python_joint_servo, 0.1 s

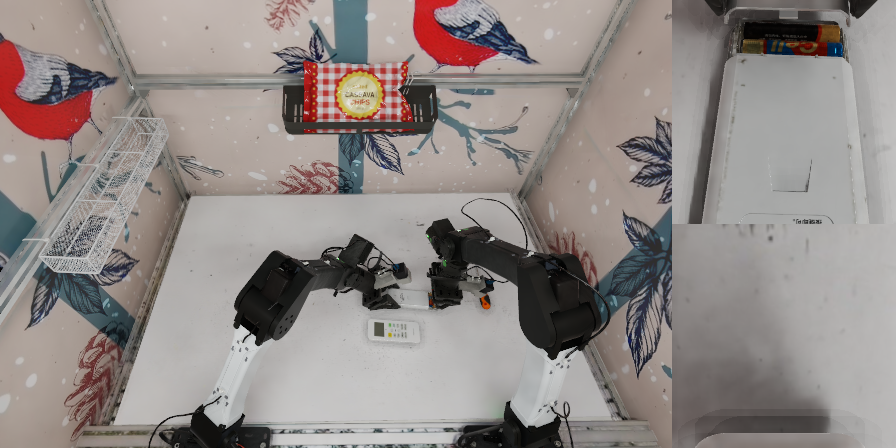R joints 16 112 75 -54 0 111, 337 -209 29, 0 1 -100, -100 8 0, 55. L joints -36 132 84 -6 44 43, 347 -96 14, -8 -80 -59, -100 8 2, 56. Camera -126 70 885, 64 -1 -77, -1 -100 0
right.servo_j([0.284, 1.946, 1.313, -0.935, 0.003, 1.931])
right.gripper.move(0.055)
left.servo_j([-0.635, 2.311, 1.462, -0.107, 0.773, 0.746])
left.gripper.move(0.056)

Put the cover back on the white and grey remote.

right.servo_j([0.282, 1.956, 1.290, -0.902, 0.003, 1.924])
right.gripper.move(0.049)
left.gripper.move(0.042)
